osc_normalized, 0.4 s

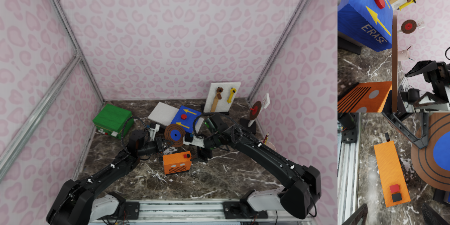R 214 -52 195, 0 63 -77, 100 -7 -6, 76. L 263 50 192, 36 -89 -27, -25 -37 90, 3. Camera -111 64 887, 64 -1 -77, -1 -100 0

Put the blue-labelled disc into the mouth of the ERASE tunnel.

[0.007, -0.030, 0.100, 0.224, 0.171, -0.353, -0.71, 0.049, -0.287, 0.101, -0.280, 0.196, 0.186, 1.00]
